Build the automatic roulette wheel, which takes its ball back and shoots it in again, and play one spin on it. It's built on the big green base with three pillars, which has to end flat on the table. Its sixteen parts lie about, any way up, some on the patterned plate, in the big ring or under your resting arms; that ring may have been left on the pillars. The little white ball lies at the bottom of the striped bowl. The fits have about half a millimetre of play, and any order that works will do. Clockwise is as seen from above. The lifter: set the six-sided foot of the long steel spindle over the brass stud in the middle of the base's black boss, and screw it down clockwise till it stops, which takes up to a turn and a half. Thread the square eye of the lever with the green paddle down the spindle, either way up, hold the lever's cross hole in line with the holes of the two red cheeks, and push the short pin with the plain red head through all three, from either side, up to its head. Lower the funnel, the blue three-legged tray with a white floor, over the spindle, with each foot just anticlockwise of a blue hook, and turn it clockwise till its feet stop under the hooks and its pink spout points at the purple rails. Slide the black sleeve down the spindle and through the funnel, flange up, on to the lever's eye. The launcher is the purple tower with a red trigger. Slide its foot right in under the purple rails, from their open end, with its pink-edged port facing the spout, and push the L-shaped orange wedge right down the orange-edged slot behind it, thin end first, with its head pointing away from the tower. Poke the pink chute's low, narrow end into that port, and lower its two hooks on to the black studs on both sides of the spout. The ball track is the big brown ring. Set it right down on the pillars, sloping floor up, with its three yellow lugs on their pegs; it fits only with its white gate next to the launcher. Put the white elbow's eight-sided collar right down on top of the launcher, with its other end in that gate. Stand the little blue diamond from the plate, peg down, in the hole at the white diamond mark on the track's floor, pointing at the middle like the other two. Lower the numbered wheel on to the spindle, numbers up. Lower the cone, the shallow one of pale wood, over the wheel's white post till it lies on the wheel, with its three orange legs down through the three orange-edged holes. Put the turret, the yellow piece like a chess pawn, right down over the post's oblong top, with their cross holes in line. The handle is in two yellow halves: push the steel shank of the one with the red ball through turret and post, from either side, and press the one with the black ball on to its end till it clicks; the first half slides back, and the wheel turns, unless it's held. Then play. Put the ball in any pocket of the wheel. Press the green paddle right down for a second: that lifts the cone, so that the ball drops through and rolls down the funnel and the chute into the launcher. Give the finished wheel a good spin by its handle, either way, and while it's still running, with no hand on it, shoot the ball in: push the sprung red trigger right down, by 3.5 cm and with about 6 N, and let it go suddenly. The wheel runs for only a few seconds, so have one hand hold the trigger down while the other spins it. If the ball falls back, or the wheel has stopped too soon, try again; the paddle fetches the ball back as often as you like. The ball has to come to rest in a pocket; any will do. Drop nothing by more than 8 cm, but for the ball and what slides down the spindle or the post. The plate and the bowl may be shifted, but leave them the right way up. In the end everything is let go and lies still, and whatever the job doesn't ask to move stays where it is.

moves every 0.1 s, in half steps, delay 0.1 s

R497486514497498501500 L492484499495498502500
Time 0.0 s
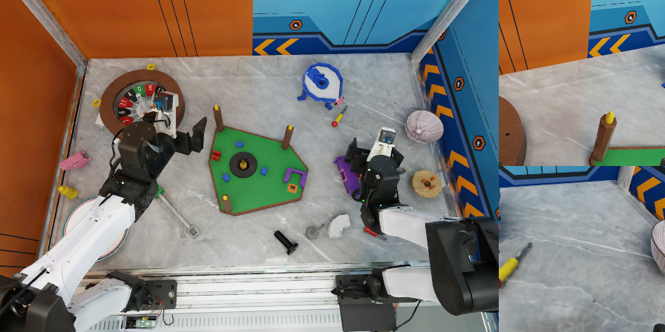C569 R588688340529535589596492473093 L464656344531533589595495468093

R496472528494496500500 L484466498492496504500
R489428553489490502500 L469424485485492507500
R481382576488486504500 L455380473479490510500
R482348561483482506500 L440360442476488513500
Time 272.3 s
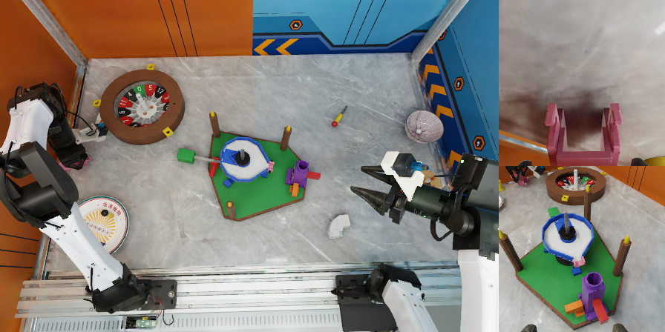C569 R555643298423542548553499585044 L372704333478596482565501424058

L500500500500500500460
L500500500500500500460
L500500500500500500462
L501500498500500500468
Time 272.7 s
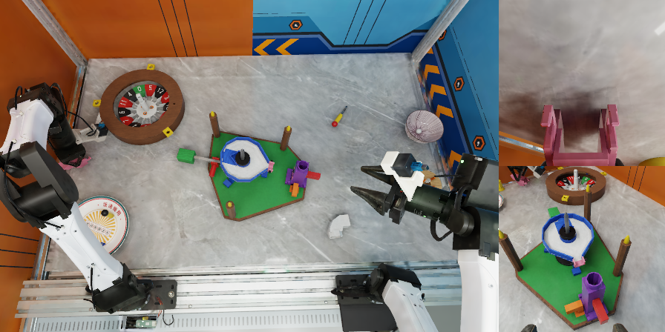C569 R555643298423542548553499585044 L372704333478596482565501424033

L501500498500500500468
L500498500500500500468
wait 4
R493494502509494499500 L501490498
R486486503518490498500 L501482498
R468466505539478497514 L506462502501502498490
R449450505558466498514 L513442505503502499490
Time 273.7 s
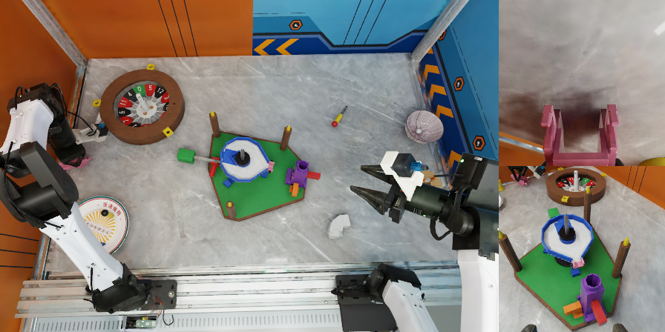C569 R554642299423541548552496586047 L372704333478596482565500424033

R436436494575458500507 L538418518514506497490
R430428487582454502500 L563404532525510494490
R430422475585452506500 L598388540540516489490
R432416465586450508500 L628380547550520484490
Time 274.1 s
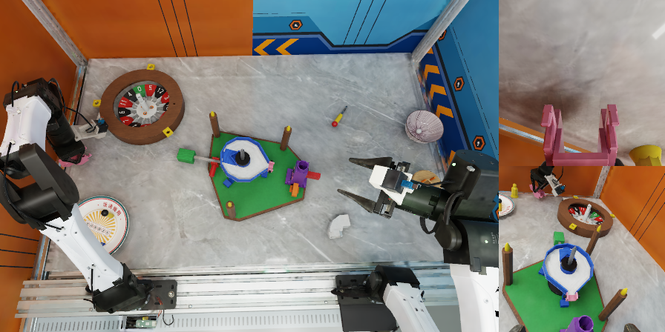C569 R545634297414527543534466588058 L376698334481597486563501422033

R437416451584450509500 L643384546556522480490
R440420442584450509500 L643390546559524477490
R444434443573458510500 L642398537558524474490
R445444448562466510500 L644400531559524473490
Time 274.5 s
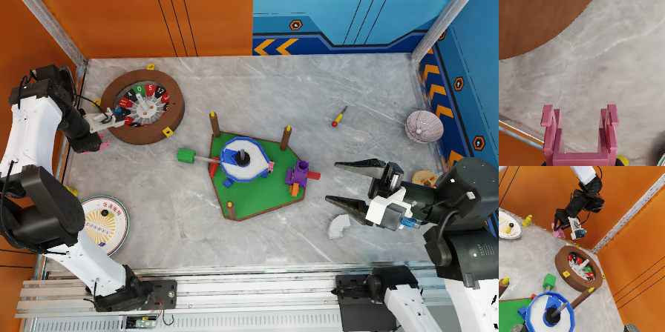C569 R534622289404509527515434574058 L398683337490599509553513416033

R447462470544480508500 L646400519560526469490
R450476490528492506500 L646396513561528467490
R462490512516502504500 L646396502559532466490
R472498524508508503500 L646394496558534464490
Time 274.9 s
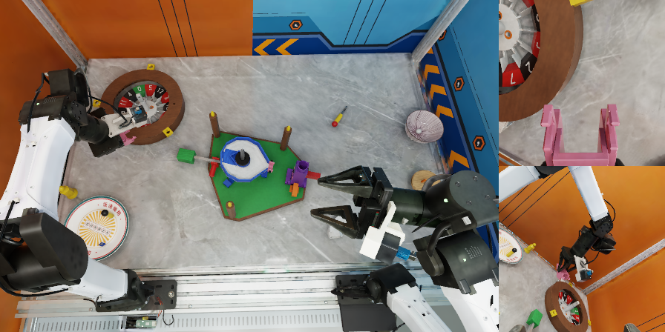C569 R526616281401501511506420560058 L419672335507595531543525413033

R486502527506510502500 L646396490557538461490
R492500521506510502500 L648398486557540459490
R497498514506508502500 L651398493556542459490
R498500510504506501500 L654396499554546456490
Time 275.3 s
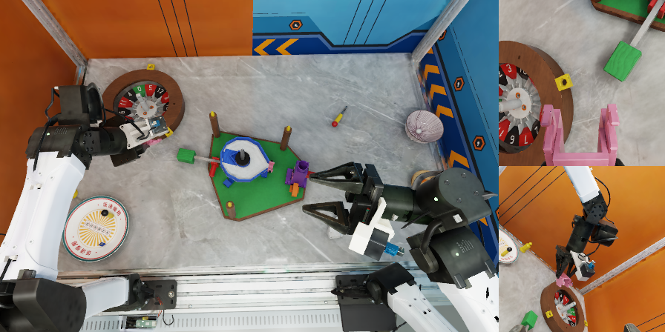C569 R523616283401501513507420559058 L441662330529584547531538413033

R499500508504504501500 L655392506555548454490
R499500508504504501500 L655390501553550453490
R497502508 L653384490551552453490
R498504506 L651376478549554452490
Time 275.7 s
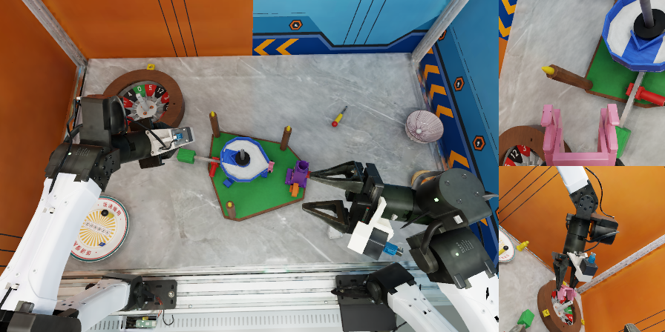C569 R523616284401500514508419558058 L463654327554568550519548414033

R499504504 L644372461548554451490
L638370444548556451490
L629370426546560451490
L621368414544562450490
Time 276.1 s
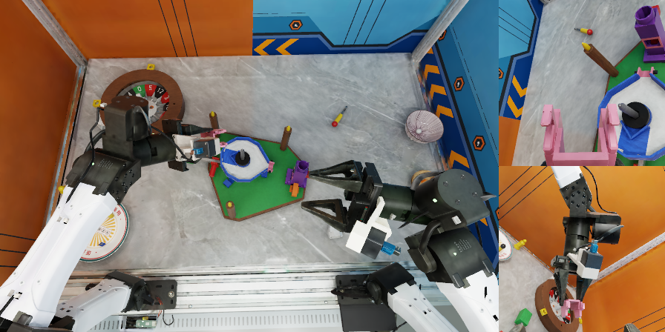C569 R523616284401500515509419557058 L484644321578548541506558419033

L608370401543562452490
L599374387541564451490
L583378377540564455490
L570382372537562456490
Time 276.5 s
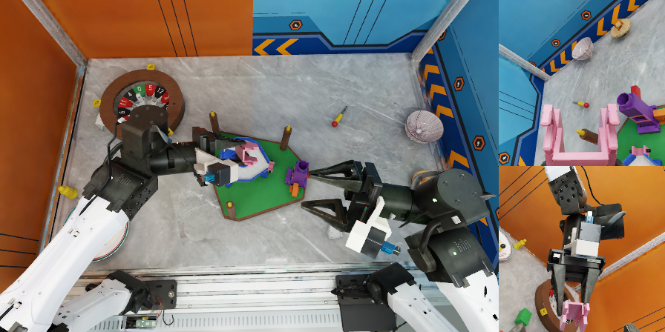C569 R523616284401500515509419558058 L501634307594528520495568426033

L548396392533552461490
L530412411529542468490
L514430443522526474490
L505442463518516481490
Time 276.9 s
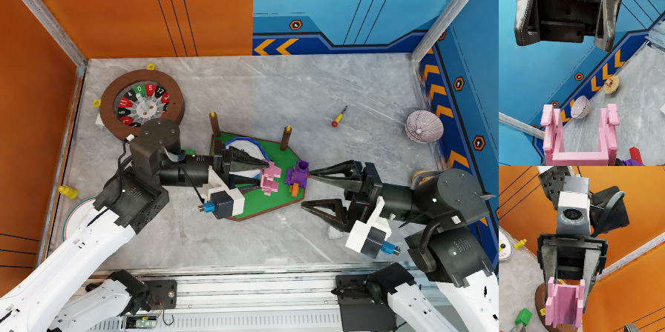C569 R523616284401500515509419558058 L510625293599515498488575435033

L501450475514510484490
L500454477514508486490
L499456478513506488490
L499458478512506490490
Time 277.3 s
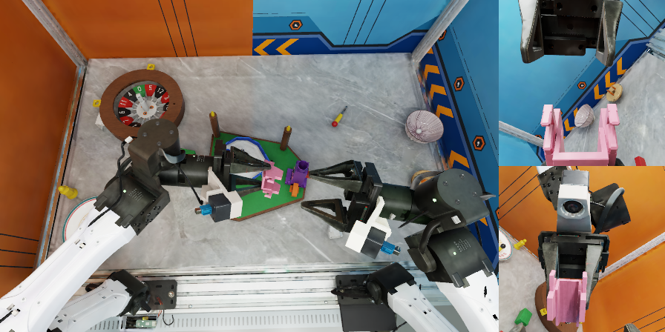C569 R523616284401500515509419558058 L510624292599512496488577437033

L498462482510506489490
L500472489507504492490
L499482496504502495490
L500494500
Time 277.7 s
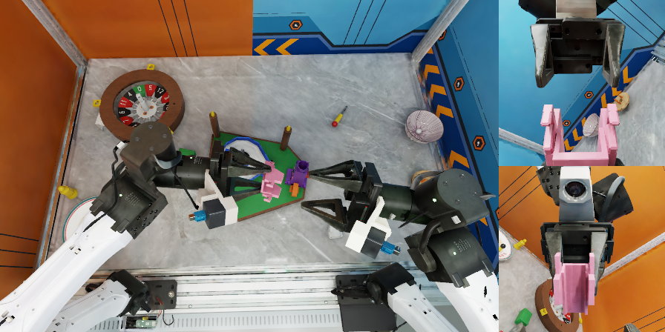C569 R523616284401500515509419558058 L510619290600507493490580441033

hold
hold
hold
R484500503
R470502506
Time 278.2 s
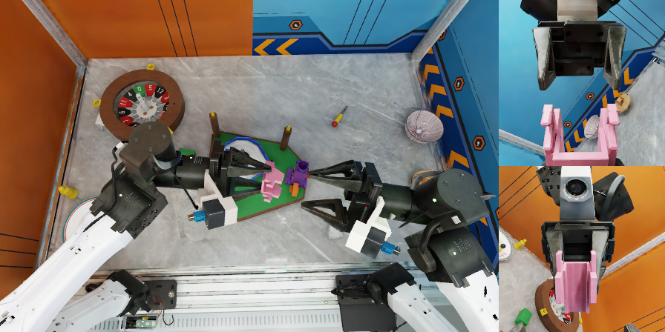C569 R523616284401500515509419558058 L510619290600507493490580441033

R461502509
R463496514502506501500
R469488514504508501500
R474482512507508505500
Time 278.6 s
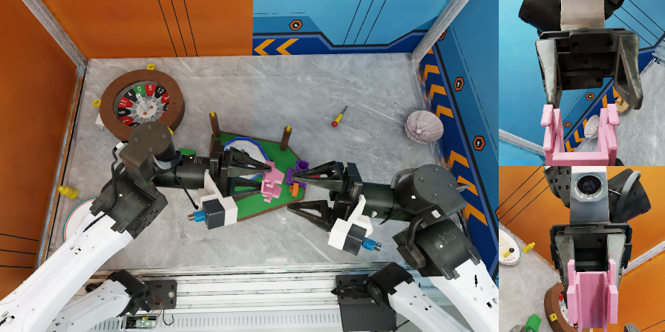C569 R516619284401503512505421561058 L510619290600507493490580441033

R481476510509508505500
R486472508509506505500
R483472505509504505500
R482472504506502506500 L503500497
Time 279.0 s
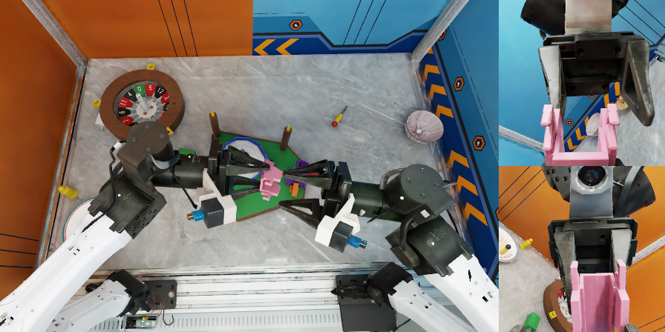C569 R513620286401504516507421561058 L509618290600507495492581441033

R478472503506500506500 L506502496
R478474501507498505500 L507502492
R482476498505496504500 L510504491
R485476495503494503500 L511506487499506502490
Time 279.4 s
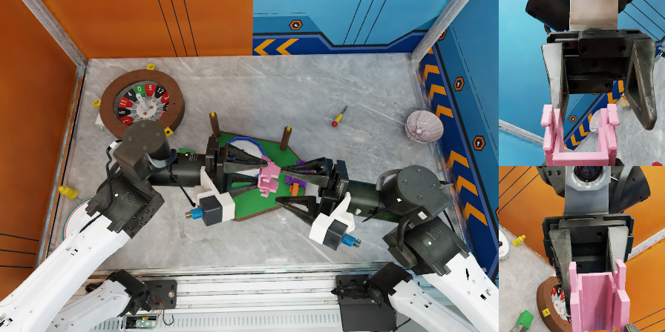C569 R512619287402503519510420560058 L508618292600506497493581442033

R486476493503494503500 L512506485497508501490
R486478491503492503500 L512508485497508501490
R486478491503492503500 L512508483497508501490
R487478489503492503500 L512508483497510501490
